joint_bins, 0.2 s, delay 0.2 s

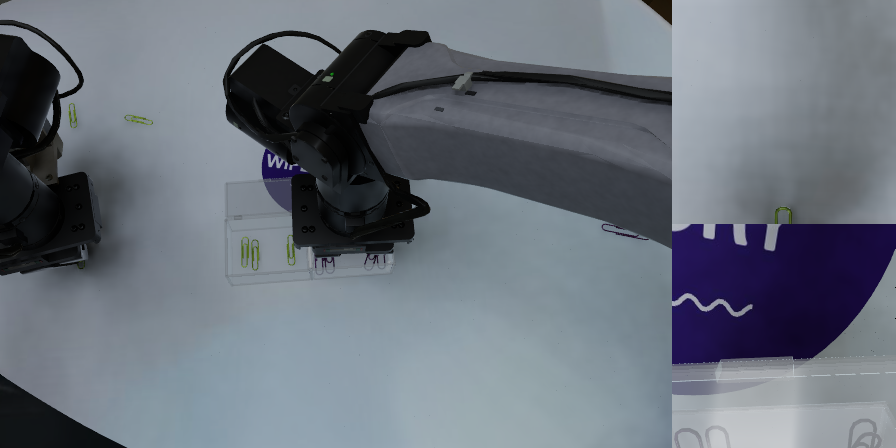R joints 50 120 88 -58 1 50, 248 -7 16, 0 -1 -100, 1 -100 1, 23. L joints -11 92 50 -47 1 -24, 250 265 13, 1 0 -100, 23 -97 1, 7. Camera 55 18 567, 36 -2 -93, -4 -100 0

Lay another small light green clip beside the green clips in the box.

129 126 140 114 128 129 60 128 126 132 121 128 128 8
